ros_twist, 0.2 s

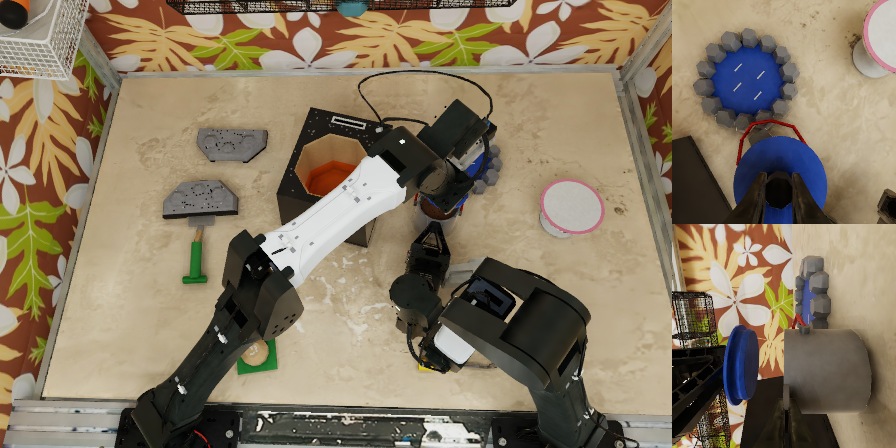R 343 -125 69, 96 -25 -11, -10 3 -99, 4. L 402 -145 127, 33 -37 -87, -75 -66 0, 20. Camera 3 0 866, 40 6 -91, 3 -100 -5

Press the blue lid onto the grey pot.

right_twist: {linear: {x: 0.000, y: 0.000, z: 0.000}, angular: {x: 0.00, y: 0.00, z: 0.00}}
right_gripper: {position: 0.000}
left_twist: {linear: {x: 0.000, y: -0.001, z: -0.009}, angular: {x: 0.00, y: 0.01, z: 0.00}}
left_gripper: {position: 0.000}
